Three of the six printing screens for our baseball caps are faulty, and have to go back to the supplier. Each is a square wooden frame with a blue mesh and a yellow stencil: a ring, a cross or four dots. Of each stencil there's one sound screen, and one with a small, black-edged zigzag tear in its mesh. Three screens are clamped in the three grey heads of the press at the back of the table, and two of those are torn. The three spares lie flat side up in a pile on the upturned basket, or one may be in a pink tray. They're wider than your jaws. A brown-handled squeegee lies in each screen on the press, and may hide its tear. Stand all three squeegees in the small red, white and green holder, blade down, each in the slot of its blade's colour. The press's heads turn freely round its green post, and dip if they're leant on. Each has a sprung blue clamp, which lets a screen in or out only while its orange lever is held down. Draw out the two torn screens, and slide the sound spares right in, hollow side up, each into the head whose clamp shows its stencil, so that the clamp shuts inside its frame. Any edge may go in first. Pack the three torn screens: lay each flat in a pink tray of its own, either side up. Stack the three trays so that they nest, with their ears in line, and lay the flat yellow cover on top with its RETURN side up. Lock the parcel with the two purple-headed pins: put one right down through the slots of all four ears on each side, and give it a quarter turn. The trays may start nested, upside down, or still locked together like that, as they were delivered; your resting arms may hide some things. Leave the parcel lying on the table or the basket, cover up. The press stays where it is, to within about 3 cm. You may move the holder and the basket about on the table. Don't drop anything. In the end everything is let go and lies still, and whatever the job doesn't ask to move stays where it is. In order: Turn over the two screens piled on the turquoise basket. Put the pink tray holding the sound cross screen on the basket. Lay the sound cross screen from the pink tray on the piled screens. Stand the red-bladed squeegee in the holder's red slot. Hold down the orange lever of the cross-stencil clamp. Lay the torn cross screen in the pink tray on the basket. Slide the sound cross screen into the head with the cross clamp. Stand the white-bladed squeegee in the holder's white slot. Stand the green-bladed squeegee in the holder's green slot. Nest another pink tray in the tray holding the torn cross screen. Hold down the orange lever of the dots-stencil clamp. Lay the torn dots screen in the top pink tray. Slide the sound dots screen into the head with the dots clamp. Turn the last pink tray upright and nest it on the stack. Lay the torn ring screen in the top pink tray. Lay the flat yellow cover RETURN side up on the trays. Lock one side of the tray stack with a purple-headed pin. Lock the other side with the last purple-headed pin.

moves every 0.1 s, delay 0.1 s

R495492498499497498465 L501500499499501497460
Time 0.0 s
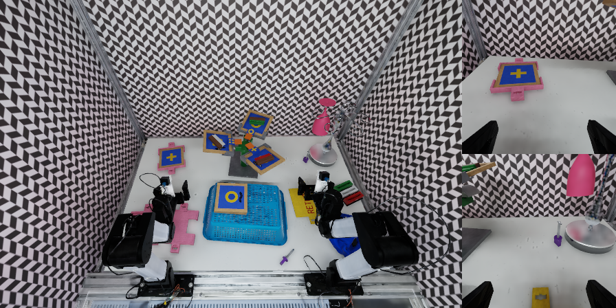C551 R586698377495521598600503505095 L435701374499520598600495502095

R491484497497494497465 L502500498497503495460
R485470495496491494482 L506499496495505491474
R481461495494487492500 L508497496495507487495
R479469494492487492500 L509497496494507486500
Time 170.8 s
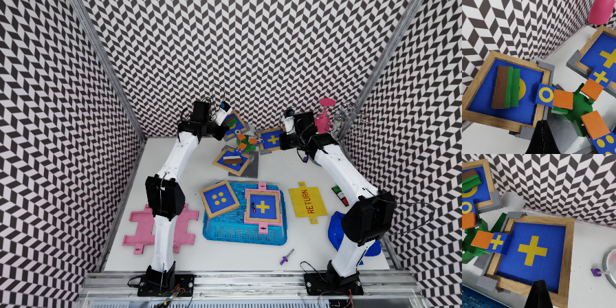C551 R554663405480567571596500526000 L496664421559557557569499428000

R503516503495499498500
R502514504495499499500
R502512505497499499500
R502509504
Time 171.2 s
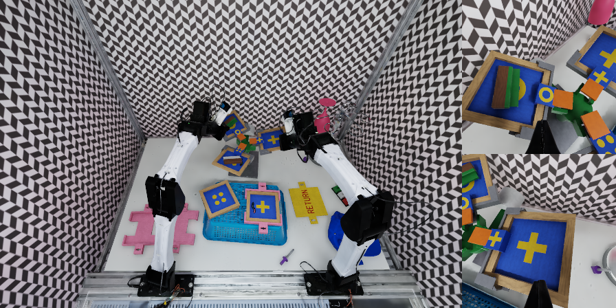C551 R554665405481569569596500526000 L496664421559557557569499428000

R501504502
hold
hold
hold
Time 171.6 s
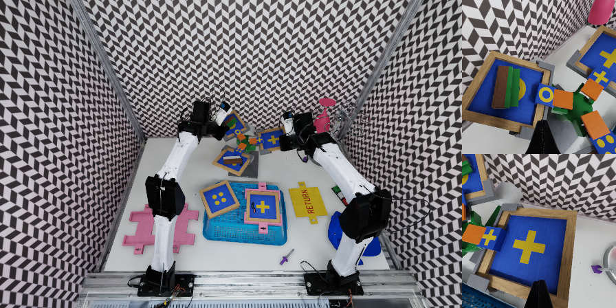C551 R554667405481571568596500527000 L496664421559557557569499428000

hold
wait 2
L501500494499503501540
L502500488498506501540
L505500474495512501539
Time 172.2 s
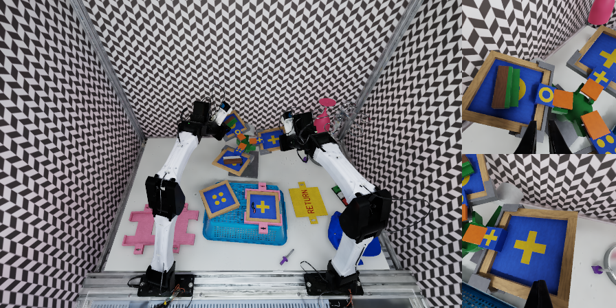C551 R554667405480571568596500527000 L496664421559558556569499428039

L507499461493518501515
L510496450492522501508
L512493444492525501500
L510492454494521501500
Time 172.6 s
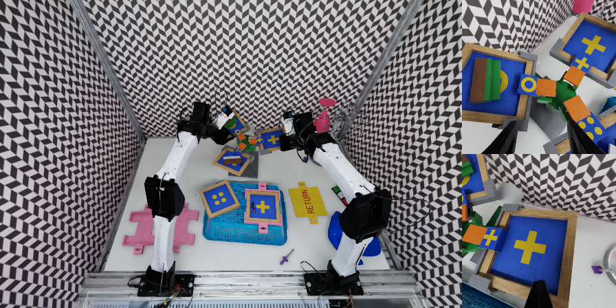C551 R554667405480571568596500527000 L498665411565563542558495418053

L510493452493521500500
L510496451492521500500
L509498455492519500500
L508497458493518500500
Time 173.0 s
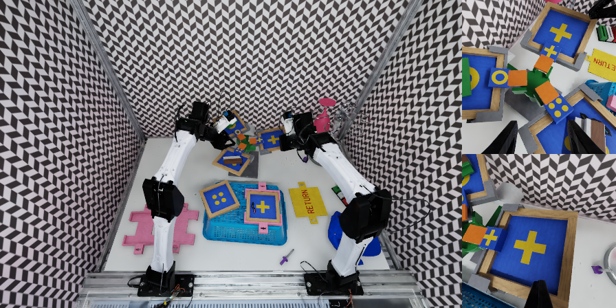C551 R554667405480571568596500527000 L499665403570565530546492412053

L508497461493517499500
L508501463493516499500
L508504467492515499500
L508507472492513500500
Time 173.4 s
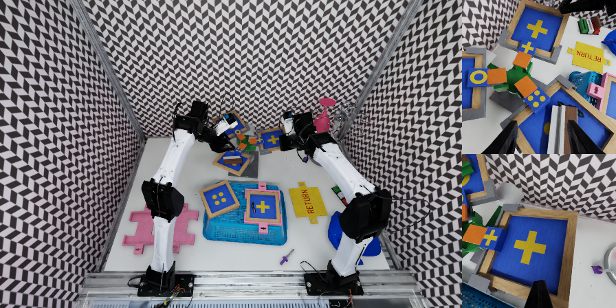C551 R554667405480571568596500527000 L499662394572567519534490407053

L506507477493510499500
L504515481492509499500
L501521483491508499500
L499518485492507499500
